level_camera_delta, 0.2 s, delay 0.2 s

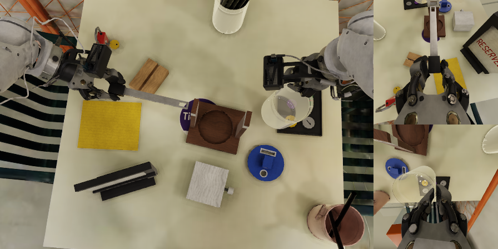R 250 740 274, -26 96 8, 4 -7 100, 4. L -171 768 268, 79 57 -20, -24 0 -97, 28. Camera 915, 0 97 23, 100 0 0

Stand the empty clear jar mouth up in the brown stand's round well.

R459493535504499500496 L500500500500500500472
